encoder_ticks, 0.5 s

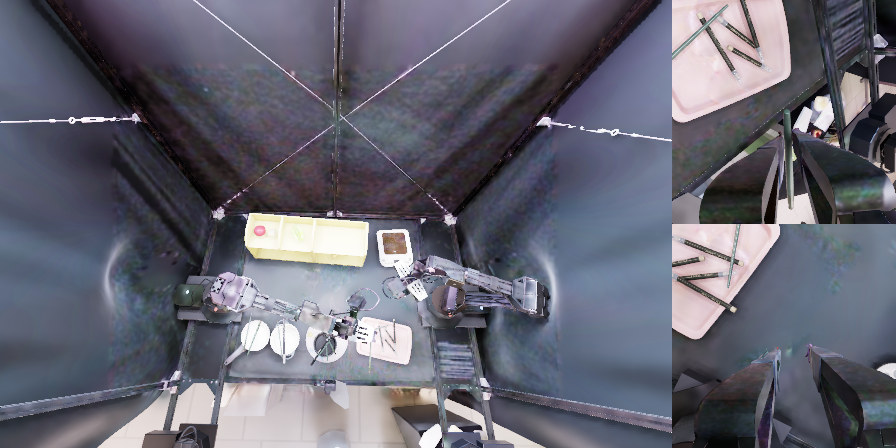R joints -19 -37 39 17 73 -51, 11 -242 217, -18 31 -93, 86 51 0, 16. L joints -16 25 -22 9 47 -95, -154 -132 224, -7 -64 -77, -23 -74 63, 5. Camera -216 3 1248, 44 -1 -90, 2 -100 2
1836,1625,2492,2238,2881,1465,16,1871,2331,1796,2147,2587,962,5

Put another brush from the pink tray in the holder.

1836,1625,2492,2238,2881,1465,16,1913,2248,1870,1936,2548,1366,0
